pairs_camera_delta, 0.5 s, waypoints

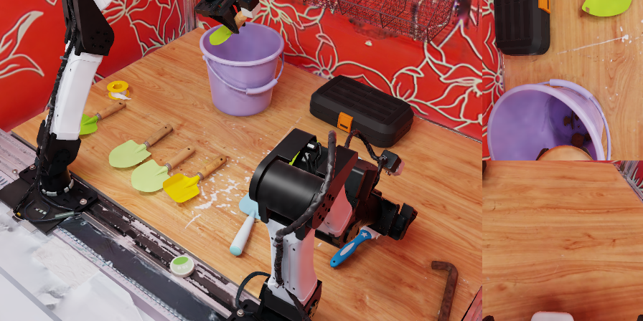R 300 89 1100, 70 -4 72, 67 39 -63, 92. L -9 -299 1210, 50 60 62, -61 75 -24, 21. Camera 856, 1 -75 -66

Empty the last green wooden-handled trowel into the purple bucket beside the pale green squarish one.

R: position x=+0 y=+0 z=+0 rotation rx=+0.1 ry=+0.0 rz=+0.1 | L: position x=-67 y=+30 z=+18 rotation rx=+1.9 ry=-23.7 rz=-3.5 grip=-11
